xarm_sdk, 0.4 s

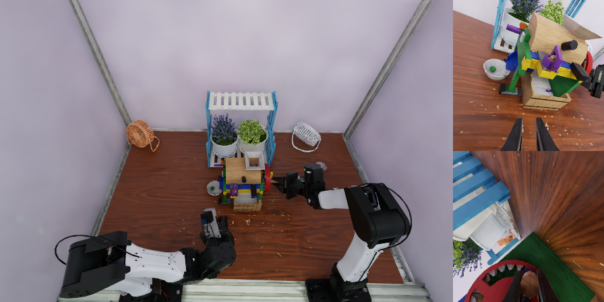R 395 -147 57, 56 67 -49, -66 0 -75, 16. L 202 72 119, 94 -22 -27, -11 -92 38, 15. Camera -115 58 882, 64 0 -77, 0 -100 0
right.set_servo_cartesian([394.8, -147.4, 57.5, -122.8, 26.4, -55.5])
right.set_gripper_position(150)
left.set_servo_cartesian([202.2, 71.6, 119.3, 126.0, -62.3, 44.1])
left.set_gripper_position(141)

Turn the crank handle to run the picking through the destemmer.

right.set_servo_cartesian([382.4, -147.3, 54.6, -124.1, 26.6, -56.2])
right.set_gripper_position(98)
left.set_servo_cartesian([202.2, 71.7, 119.2, 126.1, -62.4, 44.0])
left.set_gripper_position(135)
